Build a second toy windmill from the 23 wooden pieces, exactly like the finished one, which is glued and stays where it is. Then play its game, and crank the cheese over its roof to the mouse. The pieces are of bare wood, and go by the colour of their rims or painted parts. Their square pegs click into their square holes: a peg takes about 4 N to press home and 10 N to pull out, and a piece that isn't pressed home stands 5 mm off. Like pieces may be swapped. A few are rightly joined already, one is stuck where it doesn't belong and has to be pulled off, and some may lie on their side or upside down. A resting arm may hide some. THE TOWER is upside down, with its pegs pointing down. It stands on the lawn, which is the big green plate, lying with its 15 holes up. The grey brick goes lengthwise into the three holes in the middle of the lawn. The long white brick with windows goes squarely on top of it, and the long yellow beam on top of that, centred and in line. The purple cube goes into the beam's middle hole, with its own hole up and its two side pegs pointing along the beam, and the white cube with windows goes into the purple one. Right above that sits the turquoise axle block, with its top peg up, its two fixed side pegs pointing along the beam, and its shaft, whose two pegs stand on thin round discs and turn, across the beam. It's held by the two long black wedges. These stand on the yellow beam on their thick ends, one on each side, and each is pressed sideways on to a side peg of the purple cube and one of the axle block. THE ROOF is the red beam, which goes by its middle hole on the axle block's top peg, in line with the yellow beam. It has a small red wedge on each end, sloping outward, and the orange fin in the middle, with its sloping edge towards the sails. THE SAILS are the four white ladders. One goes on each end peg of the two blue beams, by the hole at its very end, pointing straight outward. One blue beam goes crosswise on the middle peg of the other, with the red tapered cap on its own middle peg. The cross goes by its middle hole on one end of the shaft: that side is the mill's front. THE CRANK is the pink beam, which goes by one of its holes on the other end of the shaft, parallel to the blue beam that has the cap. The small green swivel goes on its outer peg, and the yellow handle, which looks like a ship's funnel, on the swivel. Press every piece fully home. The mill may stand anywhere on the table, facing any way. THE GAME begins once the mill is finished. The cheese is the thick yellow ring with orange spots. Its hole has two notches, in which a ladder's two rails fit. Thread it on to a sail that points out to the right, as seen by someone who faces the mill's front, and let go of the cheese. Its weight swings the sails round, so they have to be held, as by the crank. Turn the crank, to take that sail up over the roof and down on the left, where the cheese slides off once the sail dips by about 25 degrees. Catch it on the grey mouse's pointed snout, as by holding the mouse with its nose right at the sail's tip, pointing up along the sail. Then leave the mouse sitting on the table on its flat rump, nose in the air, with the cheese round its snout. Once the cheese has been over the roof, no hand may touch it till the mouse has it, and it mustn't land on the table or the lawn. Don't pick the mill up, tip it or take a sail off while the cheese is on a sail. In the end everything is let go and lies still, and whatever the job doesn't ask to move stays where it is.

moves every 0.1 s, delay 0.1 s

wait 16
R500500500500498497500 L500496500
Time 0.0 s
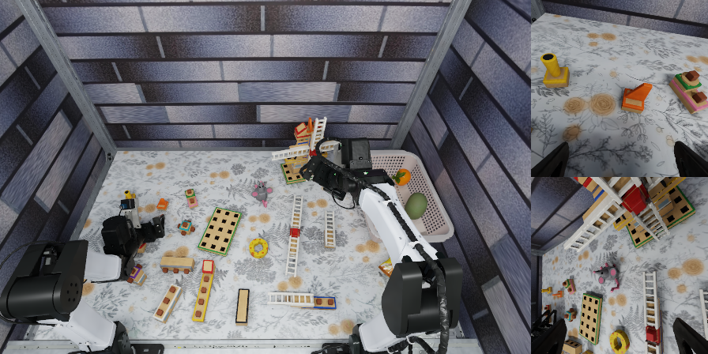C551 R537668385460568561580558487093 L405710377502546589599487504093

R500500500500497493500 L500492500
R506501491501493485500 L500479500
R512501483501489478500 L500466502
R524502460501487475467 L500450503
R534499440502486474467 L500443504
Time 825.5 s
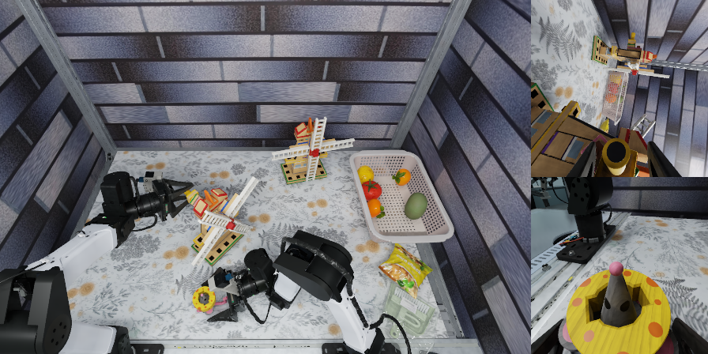C551 R461715312407522472472504596091 L450669374581524553517403519045

R529484506 L484498495
R533478507502498503500 L478496489
R535476507502497503500 L473493484
R537473505501496502500 L470493479
R536471503501496501500 L469495476
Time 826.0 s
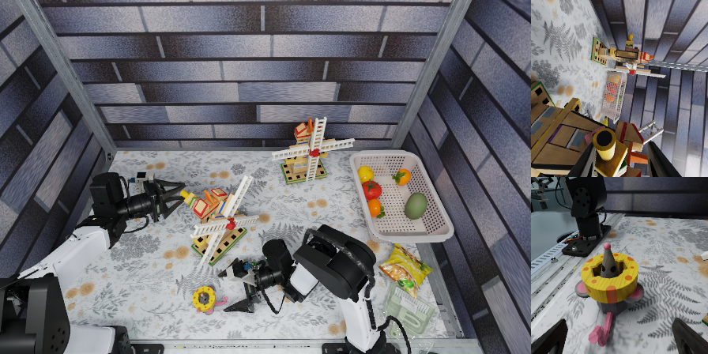C551 R474708318406521475475503597091 L442666371581523554516403518045

R526479497500496500500 L478499481
R521481493499495499500 L482501482
R518485492497496498500 L484502484
R518482493497496499500 L483500485
R514480496498497500500 L484498487
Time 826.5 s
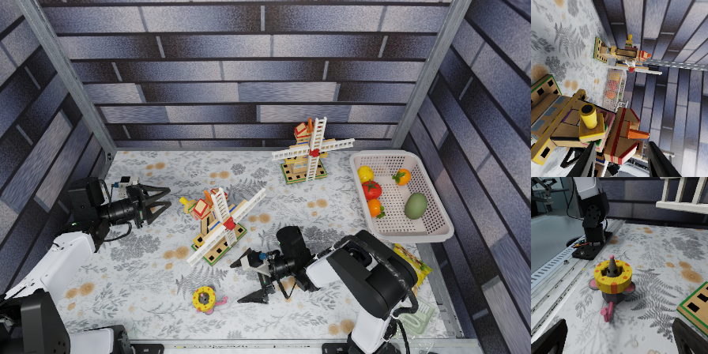C551 R482699320406521473473502596091 L435665365581524554515403520045

R510482495498497500500 L488496489
R507483496 L491494492
R506484497 L491493494
R505485498 L491492495
R503488498 L493493496
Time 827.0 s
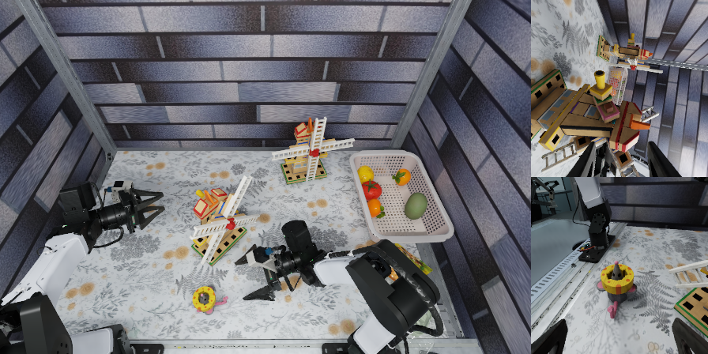C551 R485695320406521472472504596091 L432665363581524553515403521045

R503487498 L493493496
R503485499 L493493497
R503482499 L492492497502498502500
R502484499502499502500 L493492498502498502500
R501488499 L495493498
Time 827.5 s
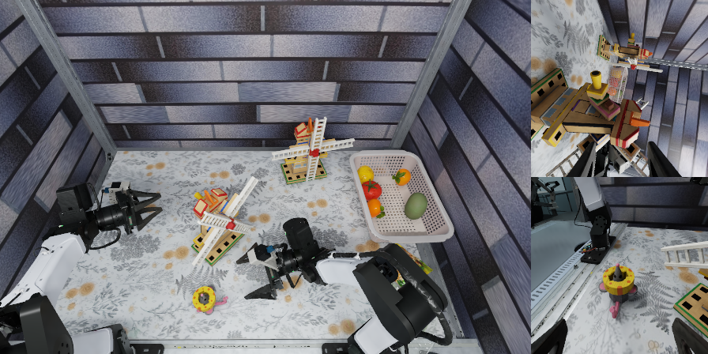C551 R486692320406521472472504596091 L431665362581524553515403521045

R501491499 L495493499
R500492499 L495494499
R500491499502499502500 L495494499
R500491500502499502500 L495493500
R500491500502499502500 L495494500
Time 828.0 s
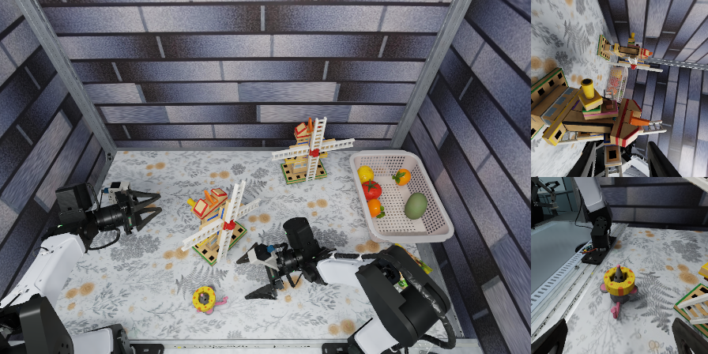C551 R486692319407522472472505596091 L431665361581524553516403521045

R500491500502499502500 L495494500
R500491500502499502500 L495493500
R500491500502499502500 L495493500
R500491500502499502500 L495493500
R500493499502499502500 L495493500
